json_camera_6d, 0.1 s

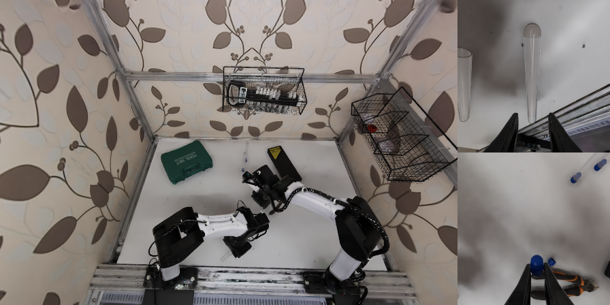R 129 190 909, -23 27 93, 67 -65 36, 14. L 18 392 811, -15 71 68, 61 61 -50, 36. Camera 918, -1 -63 -78
{"right": {"position": [0.129, 0.190, 0.909], "rotation": [-0.703, -0.710, 0.032, 0.672, -0.649, 0.358], "gripper": 0.014}, "left": {"position": [0.018, 0.392, 0.811], "rotation": [0.777, -0.342, 0.528, 0.610, 0.612, -0.503], "gripper": 0.036}}

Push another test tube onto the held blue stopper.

{"right": {"position": [0.129, 0.190, 0.909], "rotation": [-0.703, -0.710, 0.032, 0.672, -0.649, 0.358], "gripper": 0.000}, "left": {"position": [0.014, 0.398, 0.816], "rotation": [0.780, -0.339, 0.527, 0.608, 0.610, -0.508], "gripper": 0.036}}
